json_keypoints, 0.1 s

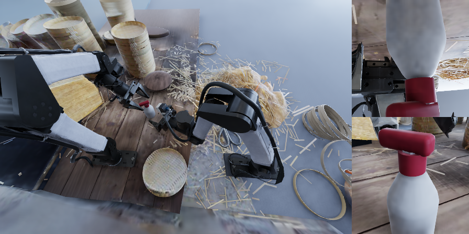R 222 144 50, 47 88 -12, 88 -47 0, 91. L 236 190 133, -10 -71 -70, 98 -18 5, 67. Camera -75 3 564, 49 6 -87, 7 -100 -3
{"right": {"points": [166.0, 39.0, 64.7, 173.2, 170.2, 50.0, 271.3, 117.7, 49.9]}, "left": {"points": [247.1, 275.3, 216.2, 278.5, 182.2, 134.7, 192.7, 197.8, 130.5]}}

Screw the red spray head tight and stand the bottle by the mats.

{"right": {"points": [166.0, 39.0, 64.7, 173.0, 170.4, 50.1, 271.5, 117.6, 49.9]}, "left": {"points": [247.7, 255.2, 245.5, 281.7, 183.0, 145.6, 196.2, 204.6, 139.9]}}
